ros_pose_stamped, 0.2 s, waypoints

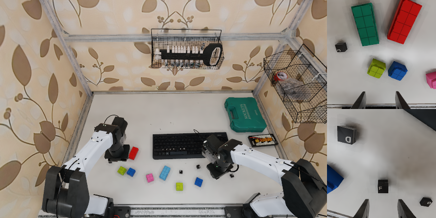R 171 -189 47, -2 0 -100, 48 -88 -1, 36. L 218 262 103, -1 0 -100, -1 -100 0, 36. Camera -123 52 905, 63 1 -78, 0 -100 -1
right_pose: {position: {x: 0.1705, y: -0.1890, z: 0.0471}, orientation: {x: -0.968, y: -0.250, z: 0.009, w: 0.001}}
right_gripper: {position: 0.0356}
left_pose: {position: {x: 0.2181, y: 0.2625, z: 0.1030}, orientation: {x: -1.000, y: 0.004, z: 0.006, w: 0.002}}
left_gripper: {position: 0.0364}

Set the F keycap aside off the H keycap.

right_pose: {position: {x: 0.1715, y: -0.1883, z: 0.0397}, orientation: {x: -0.967, y: -0.253, z: 0.009, w: 0.001}}
right_gripper: {position: 0.0361}
left_pose: {position: {x: 0.2175, y: 0.2626, z: 0.1030}, orientation: {x: -1.000, y: 0.004, z: 0.006, w: 0.001}}
left_gripper: {position: 0.0360}
